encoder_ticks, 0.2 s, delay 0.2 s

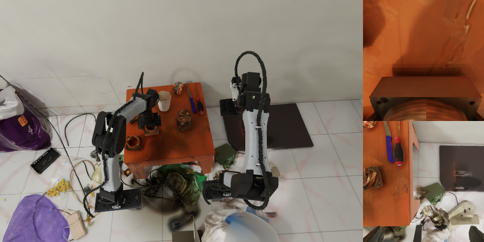R joints -13 72 82 -72 -6 -11, 281 -296 262, 48 0 -88, -1 -100 0, 93. L joints -24 122 89 -59 0 -28, 353 87 25, -4 1 -100, 7 -100 -1, 77. Camera -132 -47 945, 48 -3 -88, -10 -99 -2
1905,2868,2977,1232,1980,1928,93,1770,3435,3063,1371,2049,1724,77

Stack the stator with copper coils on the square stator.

1905,2868,2977,1232,1980,1928,93,1772,3400,3134,1263,2049,1727,93
